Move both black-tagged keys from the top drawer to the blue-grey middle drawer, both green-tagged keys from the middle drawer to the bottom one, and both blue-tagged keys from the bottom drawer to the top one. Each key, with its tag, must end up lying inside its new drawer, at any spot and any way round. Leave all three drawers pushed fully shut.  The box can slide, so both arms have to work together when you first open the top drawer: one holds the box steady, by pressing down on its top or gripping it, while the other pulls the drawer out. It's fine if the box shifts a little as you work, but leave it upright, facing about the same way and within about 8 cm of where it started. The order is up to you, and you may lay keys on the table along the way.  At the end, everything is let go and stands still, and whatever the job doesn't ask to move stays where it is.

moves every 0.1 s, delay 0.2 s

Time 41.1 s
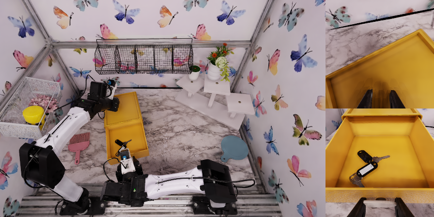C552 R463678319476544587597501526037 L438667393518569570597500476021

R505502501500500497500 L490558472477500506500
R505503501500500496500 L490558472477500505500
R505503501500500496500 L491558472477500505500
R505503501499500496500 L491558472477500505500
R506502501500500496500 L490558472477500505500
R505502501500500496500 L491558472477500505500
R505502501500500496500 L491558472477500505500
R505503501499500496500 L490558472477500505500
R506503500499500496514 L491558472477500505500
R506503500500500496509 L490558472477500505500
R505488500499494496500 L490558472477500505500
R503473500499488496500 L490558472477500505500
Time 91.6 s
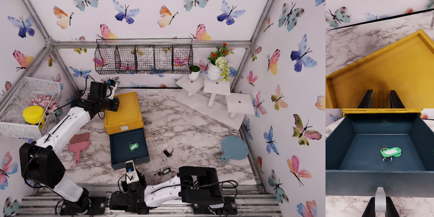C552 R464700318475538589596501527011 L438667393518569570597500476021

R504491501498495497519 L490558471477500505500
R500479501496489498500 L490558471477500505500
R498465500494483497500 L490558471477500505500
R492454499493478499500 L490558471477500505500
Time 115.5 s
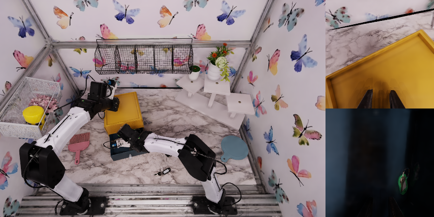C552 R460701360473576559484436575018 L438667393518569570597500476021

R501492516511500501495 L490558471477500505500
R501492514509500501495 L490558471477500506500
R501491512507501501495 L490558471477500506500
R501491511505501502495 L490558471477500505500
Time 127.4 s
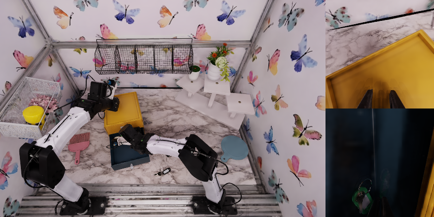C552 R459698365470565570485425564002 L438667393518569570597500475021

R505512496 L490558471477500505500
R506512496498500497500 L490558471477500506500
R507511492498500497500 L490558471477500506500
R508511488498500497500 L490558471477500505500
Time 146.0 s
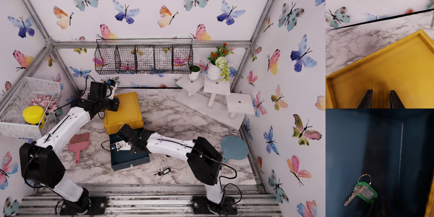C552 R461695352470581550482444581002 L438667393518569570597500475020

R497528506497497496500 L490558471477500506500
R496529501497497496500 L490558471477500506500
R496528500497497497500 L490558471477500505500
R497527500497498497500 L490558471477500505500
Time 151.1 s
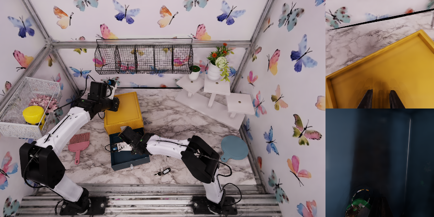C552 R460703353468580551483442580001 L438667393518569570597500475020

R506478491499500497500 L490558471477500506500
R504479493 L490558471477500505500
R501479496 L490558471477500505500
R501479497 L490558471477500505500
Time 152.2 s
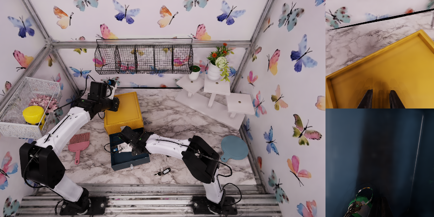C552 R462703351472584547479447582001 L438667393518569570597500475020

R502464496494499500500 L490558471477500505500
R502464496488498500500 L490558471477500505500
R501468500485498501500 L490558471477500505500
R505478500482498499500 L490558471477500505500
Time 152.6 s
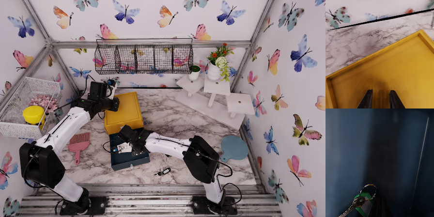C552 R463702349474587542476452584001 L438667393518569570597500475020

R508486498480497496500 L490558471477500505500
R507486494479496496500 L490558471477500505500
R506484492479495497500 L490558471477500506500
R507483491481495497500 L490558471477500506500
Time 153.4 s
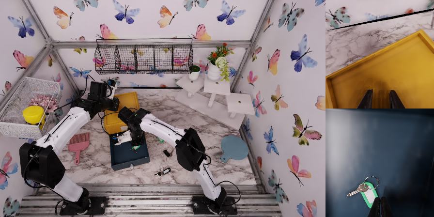C552 R463699348477597499470494595001 L438667393518569570597500475020

R505482496 L490558471477500505500
R504482499 L490558471477500505500
R502482503503499502500 L490558471477500506500
R501482505504500502500 L490558471477500506500
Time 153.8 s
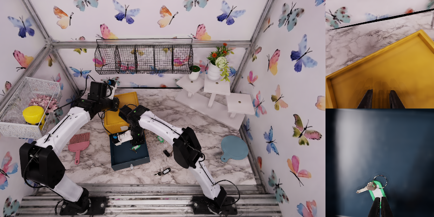C552 R464699345480597489468504595001 L438667393518569570597500475020

R500482505504500502500 L490558471477500505500
R500482505504500502500 L490558471477500505500
R500482506504500503500 L490558471477500505500
R500482506505500503500 L490558471477500505500
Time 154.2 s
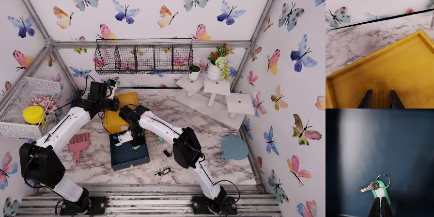C552 R464699345480597488467506594001 L438667393518569570597500475020

R500482506505500502500 L490558471477500505500
R500483506505500502500 L490558471477500505500
R500483507505500502500 L490558471477500505500
R500482506505500502500 L490558471477500506500
R500482507505500502500 L490558471477500506500
R500482507505500502500 L490558471477500505500
R500482507505500503500 L490558471477500505500
R500483507505500502500 L490558471477500505500
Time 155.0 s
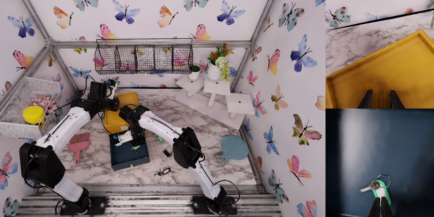C552 R464699345480597487467506594001 L438667393518569570597500475020

R500483507505500502500 L490558471477500505500
R500483506505500502500 L490558471477500505500
R500483506505500502500 L490558471477500505500
R500483506505500502500 L490558471477500505500
R500483507505500502500 L490558471477500506500
R500483507505500502500 L490558471477500506500
R500484506505500502500 L490558471477500505500
R501486505504500502500 L490558471477500505500
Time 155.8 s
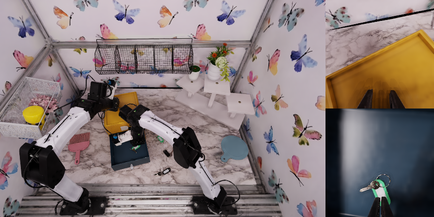C552 R464698345480597487467505594001 L438667393518569570597500475020

R501486505504500502500 L490558471477500505500
R501487505504500502500 L490558471477500505500
R501487505504500502540 L490558471477500505500
R501486505504500502540 L490558471477500505500
R501486505504500502525 L490558471477500505500
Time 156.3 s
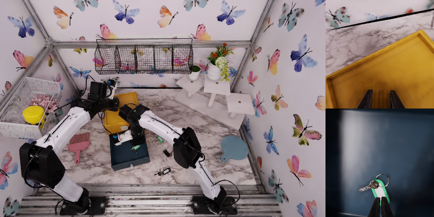C552 R464698345480597488467505594011 L438667393518569570597500475020

R501487505504500502505 L490558471477500506500
R501487505504500502500 L490558471477500506500
R501487505504500502500 L490558471477500505500
R501487505504500501500 L490558471477500505500
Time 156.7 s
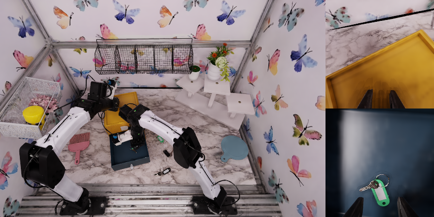C552 R464698345480597488467505594044 L438667393518569570597500475020

R502487505504500501500 L490558471477500505500
R501487505504502502500 L490558471477500505500
R501486505504503502500 L490558471477500505500
R501487505504504502500 L490558471477500505500
R502487505504506502500 L490558471477500506500
R502487505504507502500 L490558471477500506500
R501484506505507503500 L490558471477500505500
R499481507505507504500 L490558471477500505500
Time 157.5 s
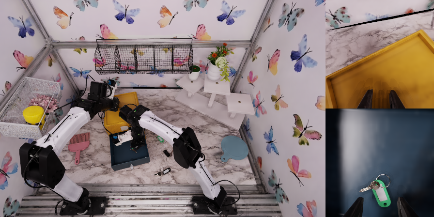C552 R464699344481597487469507595044 L438667393518569570597500475020

R499479507506507504500 L490558471477500505500
R499477507506507504500 L490558471477500505500
R500477506506507504500 L490558471477500505500
R500476506506507505500 L490558471477500505500
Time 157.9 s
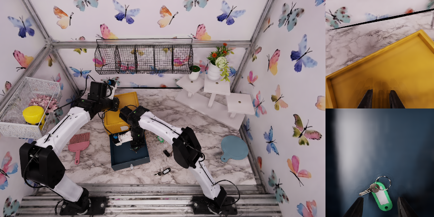C552 R464701344481597487474508596044 L438667393518569570597500475020

R500476506507507505500 L490558471477500505500
R500474507507507505500 L490558471477500506500
R499473508507507505500 L490558471477500506500
R499474508507507505500 L490558471477500505500
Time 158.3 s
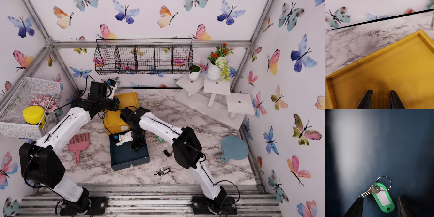C552 R465701344481597487478509597044 L438667393518569570597500475020

R499475507507507505500 L490558471477500505500
R500475507507507505500 L490558471477500505500
R499475507508507505500 L490558471477500505500
R499474508508507505500 L490558471477500505500
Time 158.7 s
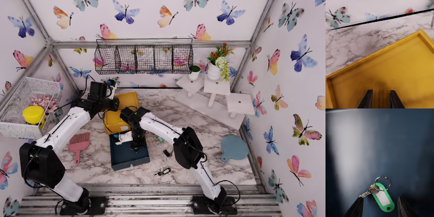C552 R465701344480597488482509598044 L438667393518569570597500475020

R499475508508508505500 L490558471477500505500
R499475509508508504500 L490558471477500505500
R499475508508508504500 L490558471477500506500
R499475509508507504500 L490558471477500506500
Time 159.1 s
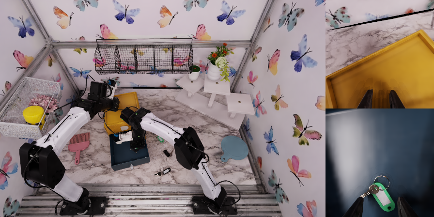C552 R465701344478597489488508599044 L438667393518569570597500475020

R500475508508507505500 L490558471477500505500
R500475508508507505500 L490558471477500505500
R500474508508507505500 L490558471477500505500
R499475508507508504500 L490558471477500505500
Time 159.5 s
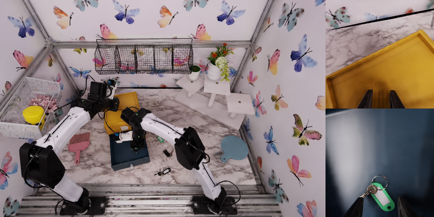C552 R465701345478597490493508599044 L438667393518569570597500475020

R499476508507508504500 L490558471477500505500
R500476508507507504500 L490558471477500505500
R501477507508507504500 L490558471477500506500
R501477506508507503500 L490558471477500506500
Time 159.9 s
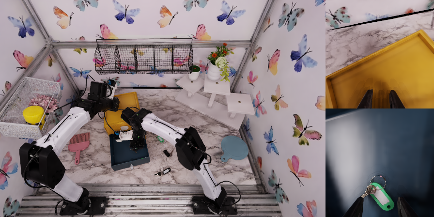C552 R465701345476597492498508600044 L438667393518569570597500475020

R502477506507508503500 L490558471477500505500
R502478506507508502500 L490558471477500505500
R502478505507508502500 L490558471477500505500
R503479504507508502500 L490558471477500505500
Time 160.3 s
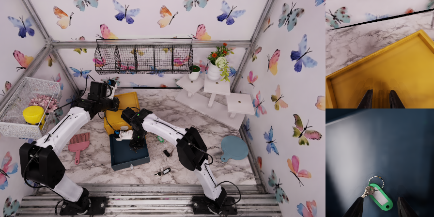C552 R464701345474596494502507600044 L438667393518569570597500475020

R504479504506508502500 L490558471477500505500
R504479504506508501500 L490558471477500505500
R504480504506508501500 L490558471477500505500
R504480504506508501500 L490558471477500506500
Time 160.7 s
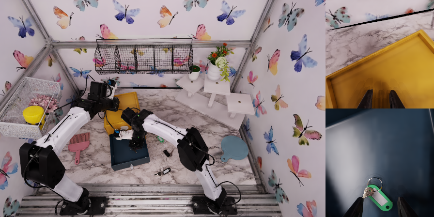C552 R464700346473596496506506600044 L438667393518569570597500475020

R505480503506508501500 L490558471477500506500
R505480503506508501500 L490558471477500505500
R505481503506508501500 L490558471477500505500
R505481503506508500500 L490558471477500505500
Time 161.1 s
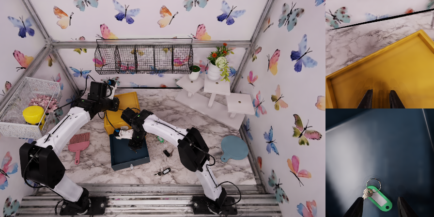C552 R464700346472596497512506599044 L438667393518569570597500475020

R506481503506508500500 L490558471477500505500
R506482503506508500500 L490558471477500505500
R506482503506508501500 L490558471477500505500
R506482503505508500500 L490558471477500506500
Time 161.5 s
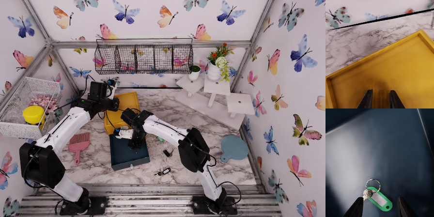C552 R463700346472596499516506599044 L438667393518569570597500475020

R507482503505509500500 L490558471477500506500
R507482503505509500500 L490558471477500505500
R507483502505509500500 L490558471477500505500
R507483502505509500500 L490558471477500505500
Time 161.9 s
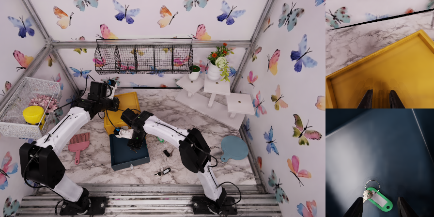C552 R463700346471596501521505598044 L438667393518569570597500475020

R508483502505509500500 L490558471477500505500
R508484503505509500500 L490558471477500505500
R508484503505508499500 L490558471477500505500
R508484503505508499500 L490558471477500505500
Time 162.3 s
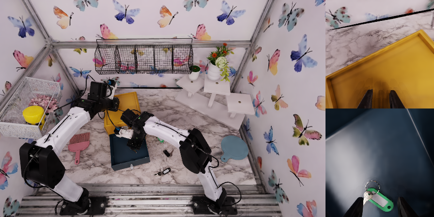C552 R463699346470595502526505597044 L438667393518569570597500475020

R508484502505509499500 L490558471477500506500
R508484502505509499500 L490558471477500506500
R509484502505509499500 L490558471477500505500
R509484502505507499500 L490558471477500505500
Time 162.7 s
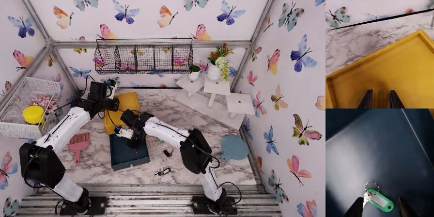C552 R463699346470595504530505595044 L438667393518569570597500475020

R509484502505506499500 L490558471477500505500
R509485502504505499500 L490558471477500505500
R509485502504505499500 L490558471477500505500
R509485502504504499500 L490558471477500505500
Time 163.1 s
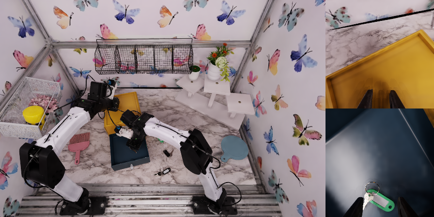C552 R463699346470595505533505594044 L438667393518569570597500475020

R509485502504504499500 L490558471477500506500
R509485502505504499500 L490558471477500506500
R509485502505504499500 L490558471477500505500
R509485502504504499500 L490558471477500505500
R509485502504504498500 L490558471477500505500
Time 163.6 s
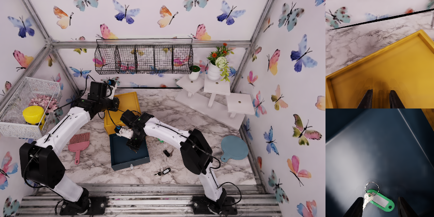C552 R463699346470595505533505594044 L438667393518569570597500475020

R509485502504504498500 L490558471477500505500
R509484502504504499500 L490558471477500505500
R508484502505504499500 L490558471477500505500
R508484502505504499500 L490558471477500506500
R509485502504504499500 L490558471477500506500
R509485502504504498500 L490558471477500505500
R509485502504503498500 L490558471477500505500
R509485502504503499500 L490558471477500505500
R508484502505503499500 L490558471477500505500
R508484502505503499500 L490558471477500505500
R509485502504504498500 L490558471477500505500
R509485502504504498500 L490558471477500506500
R509485502504503499500 L490558471477500506500
R508484502505503499500 L490558471477500505500
R508484502505503499500 L490558471477500505500
R509485502504505499500 L490558471477500505500
R509485502504506499500 L490558471477500505500
R509485502504508499500 L490558471477500505500
R509485502505508499500 L490558471477500505500
R510485501505509499500 L490558471477500505500
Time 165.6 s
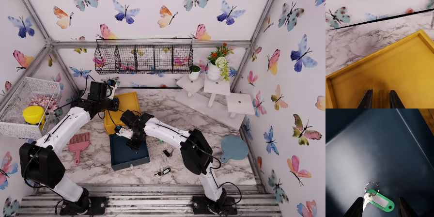C552 R463699346470595506535505594044 L438667393518569570597500475020

R510485502505509499500 L490558471477500506500
R510485503505509499500 L490558471477500506500
R509486503505509499500 L490558471477500505500
R510485504505510499500 L490558471477500505500
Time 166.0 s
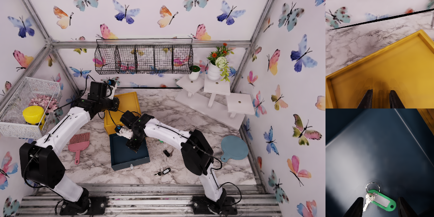C552 R463699346470595507538505592044 L438667393518569570597500475020

R510485505505510499500 L490558471477500505500
R510485505505510499500 L490558471477500505500
R510485506505511499500 L490558471477500505500
R510485506505511499500 L490558471477500505500
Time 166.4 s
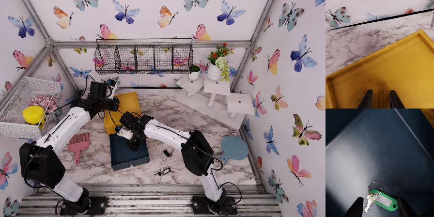C552 R463699345470595508542506591044 L438667393518569570597500475020

R510484507506511499500 L490558471477500505500
R509484507506511500500 L490558471477500506500
R509483508506511500500 L490558471477500506500
R509483509506511500500 L490558471477500505500
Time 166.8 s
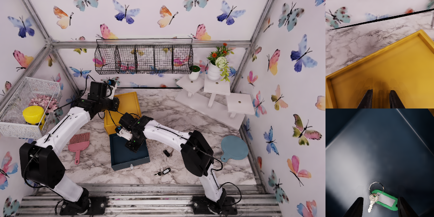C552 R463700344471595508545506589044 L438667393518569570597500475020

R509483509507511500500 L490558471477500505500
R509483510507512500500 L490558471477500505500
R509483511507512500500 L490558471477500505500
R510482512507513501500 L490558471477500505500
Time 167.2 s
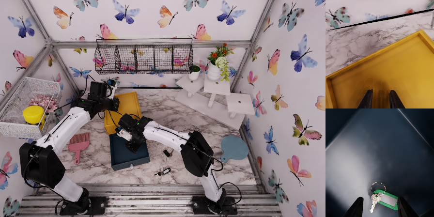C552 R463700343472595509549506587044 L438667393518569570597500475020

R510482512508513501500 L490558471477500506500
R510482513508513501500 L490558471477500506500
R510481513508513500500 L490558470477500505500
R510481514508513500500 L490558470477500505500
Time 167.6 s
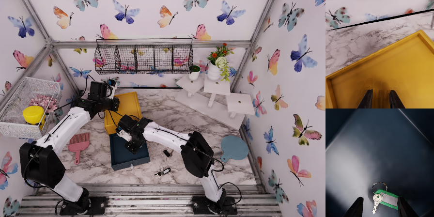C552 R463700343472595510552506585044 L438667394518569570597500475020

R510481515508514501500 L490558470477500505500
R510481515508514501500 L490558470477500506500
R510481516508515501500 L490558470477500506500
R510480517509515501500 L490558470477500505500
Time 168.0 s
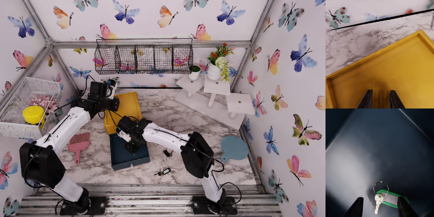C552 R462701342473596511555506583044 L438667394518569570597500475020

R510480518509515501500 L490558470477500505500
R510480518509515501500 L490558470477500505500
R510479519509516502500 L490558470477500506500
R511479519509516502500 L490558470477500506500
